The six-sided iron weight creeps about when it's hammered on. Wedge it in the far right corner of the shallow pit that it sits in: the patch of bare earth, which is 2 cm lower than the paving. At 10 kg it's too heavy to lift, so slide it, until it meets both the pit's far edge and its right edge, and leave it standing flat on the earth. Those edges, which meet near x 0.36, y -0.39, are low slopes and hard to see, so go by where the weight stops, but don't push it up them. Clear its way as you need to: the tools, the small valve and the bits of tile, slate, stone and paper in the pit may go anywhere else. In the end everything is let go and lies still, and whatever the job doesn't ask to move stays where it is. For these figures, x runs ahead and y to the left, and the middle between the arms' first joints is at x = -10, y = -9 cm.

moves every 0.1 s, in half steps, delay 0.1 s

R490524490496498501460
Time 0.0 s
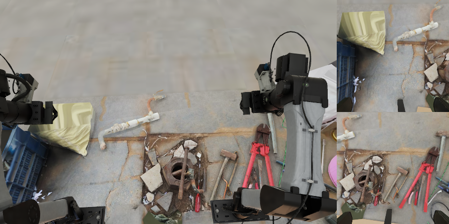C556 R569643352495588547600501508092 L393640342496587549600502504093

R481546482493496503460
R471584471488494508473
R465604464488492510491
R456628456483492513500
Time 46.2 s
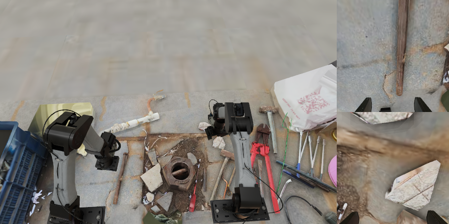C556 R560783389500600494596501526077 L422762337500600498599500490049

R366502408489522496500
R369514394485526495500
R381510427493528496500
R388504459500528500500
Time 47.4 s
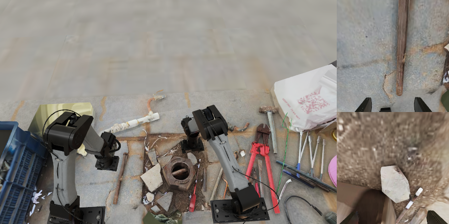C556 R529788370503599487599499514077 L422762337500600498599500490050

R497504497
hold
hold
hold
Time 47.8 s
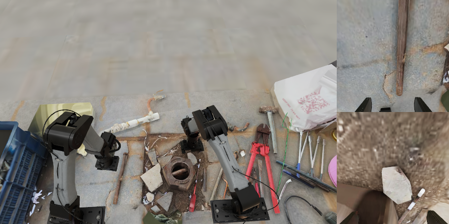C556 R528789370502599487599500512077 L422762337500600498599500490050

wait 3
R509514498500502498494
R517530496500502498494
R515544495500502498489
R513550499502502500491
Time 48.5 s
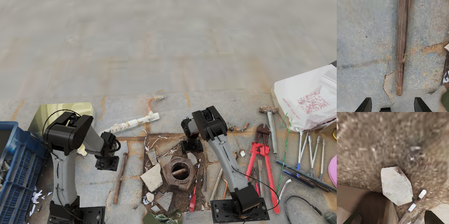C556 R529793368502599485599499512068 L422762337500600498599500490050

R509546506
R506538510502500500500
R502530509
R500528508
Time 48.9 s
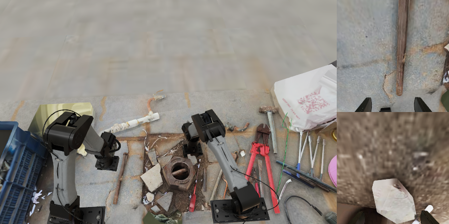C556 R529800368502599486599499512064 L422762337500600498599500490050

R501516504
R502508502
hold
hold
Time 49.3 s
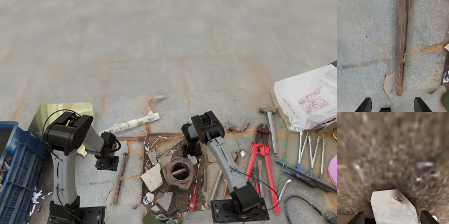C556 R529802368502599486599500511064 L422762337500600498599500490050

hold
hold
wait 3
R502500500500498498494
R502500500500498498494
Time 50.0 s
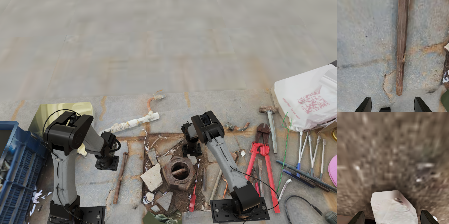C556 R529802368502599486599500511061 L422762337500600498599500490050

R502500500500498500488
R502500500500498500488
R500500500500498500488
R498500500500498500488
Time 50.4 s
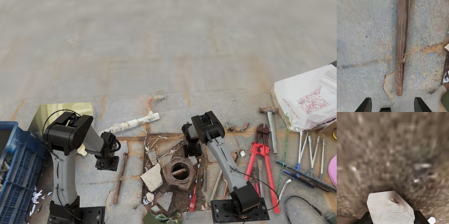C556 R530803368503599486599499511047 L422762337500600498599500490050

R498500500500498500488
R498500500500498500494
R498500500500500500494
R496486507502500500494
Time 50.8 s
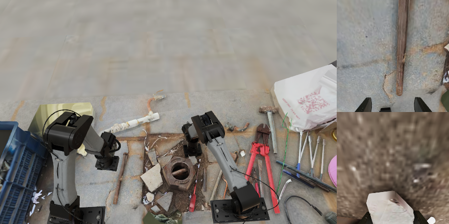C556 R530803368503599486599499512047 L422762337500600498599500490050

R493472513503500503504
R499450516
R504428517503504503500
R511398515
R517378516502504502500
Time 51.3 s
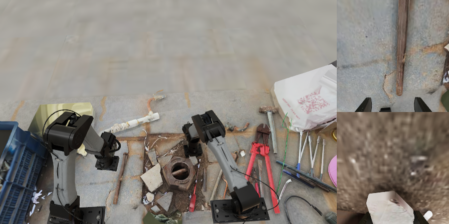C556 R531798366503599486599499512047 L422762337500600498599500490050

R554404536
R586438555506500501500
R629462565
R653466568
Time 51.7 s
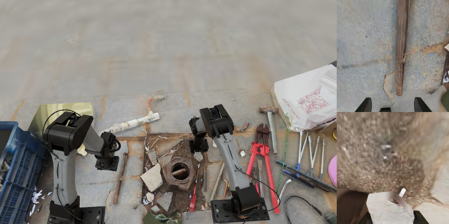C556 R543790370501599483600500509047 L422762337500600498599500490050

R662468584508494500500
R669474590508490500500
R671484572505488497500
R670496557501486496500
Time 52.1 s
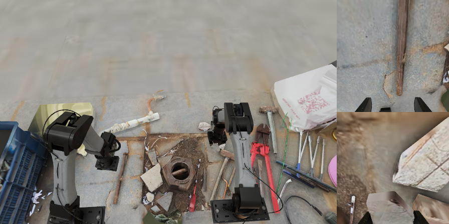C556 R571786385499599488600502506047 L422762337500600498599500490050

R651510541497486497500
R637516540497488497500
R591532532501490496500
R556546526505492495500
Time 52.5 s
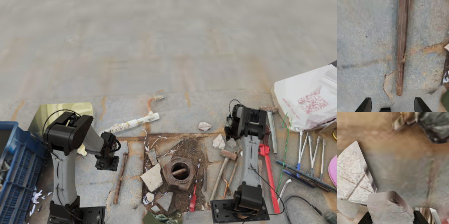C556 R594789391499599486600502509047 L422762337500600498599500490050

R524544511501494496500
R506538501
R504518501
R505500505
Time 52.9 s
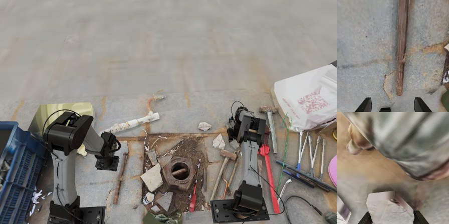C556 R596797392499599486599502511047 L422762337500600498599500490050

R505496505
R505496505
R505494505
R505496505
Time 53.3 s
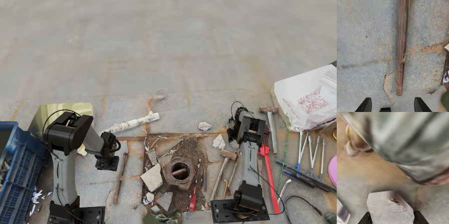C556 R596797392499599486599502511047 L422762337500600498599500490050

R505496505
R503496503
hold
hold
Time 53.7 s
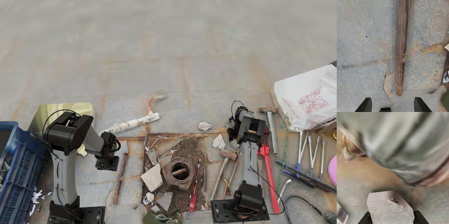C556 R597797393501599487599500511047 L422762337500600498599500490050

hold
hold
R498498500500500500518
R498498500500500500518
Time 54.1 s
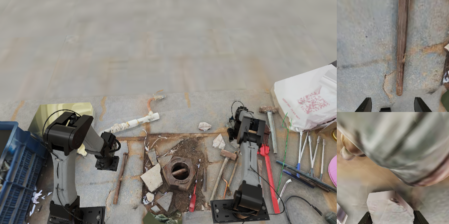C556 R597797393501599487599500511053 L422762337500600498599500490050

R501484506502500500511
R503468515
R501448515
R502428521506500499500
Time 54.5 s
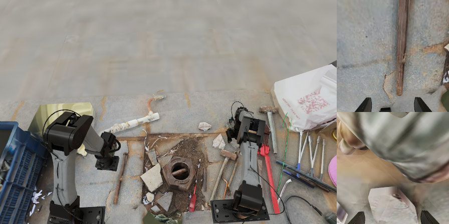C556 R596797390500599484599502511064 L422762337500600498599500490050

R490404516508498500500
R480388516509496498500
R466392488515498499500
R455410462519504498500
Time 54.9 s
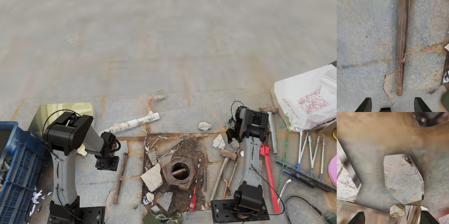C556 R593786386501599484599502513064 L422762337500600498599500490050

R441432412516510499500
R433452383514516501500
R425464365512518503500
R419468362511518504500
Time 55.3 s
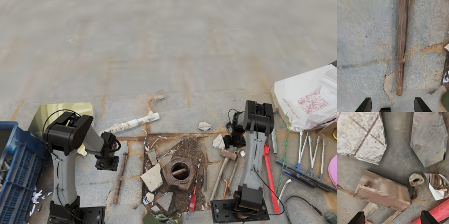C556 R583780366503600491599498511064 L422762337500600498599500490050

R413480354507518506500
R407492345503520507500
R402496358505520505500
R399490372509522504500
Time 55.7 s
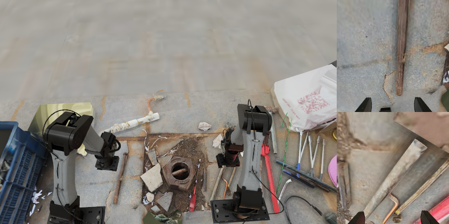C556 R569780339503600493600498507064 L422762337500600498599500490050

R396492396516524503500
R392498401516526503500
R384512403513532507500
R379522404510538508500
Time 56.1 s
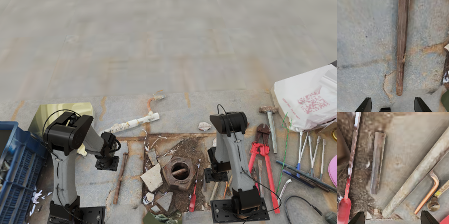C556 R549780326501600507600499508064 L422762337500600498599500490050

R405528402505544505500
R430530405504550501500
R472530432503544497500
R489530467504536499500
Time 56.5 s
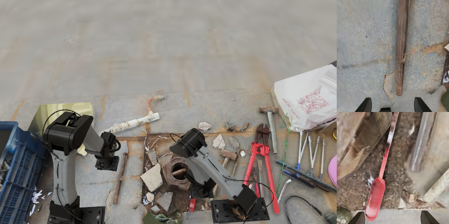C556 R534786308501600508600499501064 L422762337500600498599500490050

R499518496506528501500
R503506503504520501500
R501498504504512501500
R499498504504508501500
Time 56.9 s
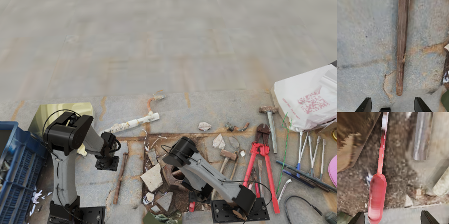C556 R534789307502600508600499491064 L422762337500600498599500490050

R499498504504506501500
R499498504504506501500
R501498504
hold
